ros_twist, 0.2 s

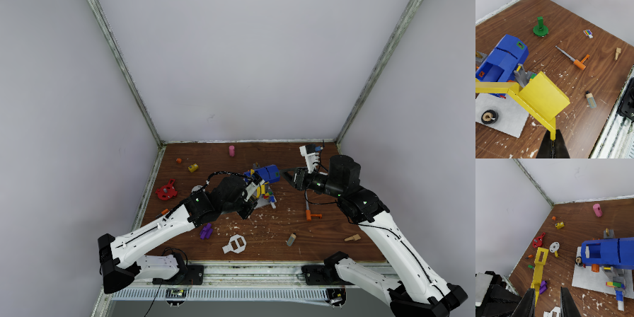R 258 -106 365, 60 72 -35, 47 -67 -57, 25. L 200 -1 276, 42 -65 -64, -80 -60 7, 4. Camera -130 49 910, 64 2 -77, 0 -100 -2

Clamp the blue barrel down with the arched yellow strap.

right_twist: {linear: {x: 0.000, y: -0.003, z: 0.000}, angular: {x: -0.01, y: -0.01, z: 0.02}}
right_gripper: {position: 0.024}
left_twist: {linear: {x: 0.072, y: -0.050, z: 0.089}, angular: {x: -0.39, y: -0.24, z: 0.12}}
left_gripper: {position: 0.000}
